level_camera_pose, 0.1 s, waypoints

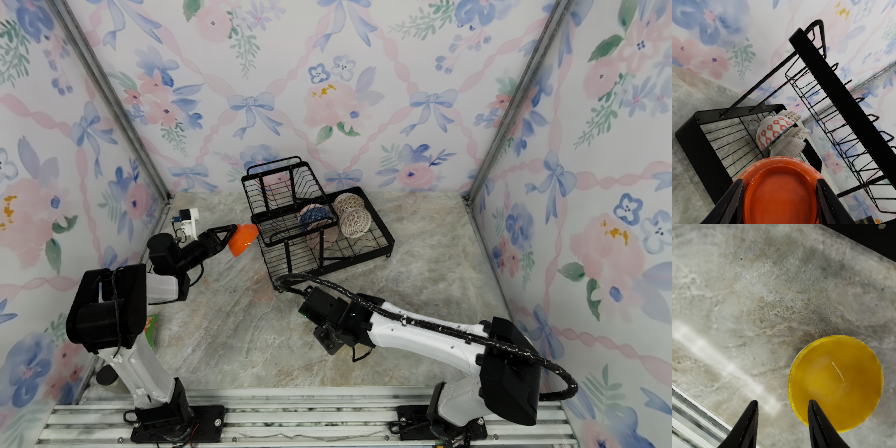R 4 779 309, -16 93 34, 73 -12 67, 36. L -291 724 574, 66 4 75, 50 -77 -40, 49. Camera 895, 1 77 64, 100 -2 0
R501695327484593534573488567036 L427681393566504575550423460049

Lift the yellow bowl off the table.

R503698328489594533573485567036 L427678400565496576561443444006
